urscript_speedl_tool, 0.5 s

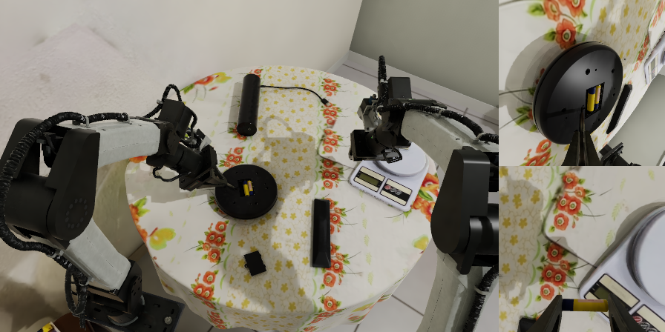R 279 626 533, -9 91 40, 100 7 7, 44. L -65 637 458, 64 77 9, 76 -64 12, 5. Camera 712, 0 78 62, 100 0 0

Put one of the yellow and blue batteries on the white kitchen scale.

speedl(in_tool([0.054, 0.149, 0.034, -0.15, 0.05, 0.21]), a=5) # right
rq_move(163) # right
speedl(in_tool([0.000, -0.001, 0.001, 0.00, 0.00, 0.00]), a=5) # left
rq_move(255) # left
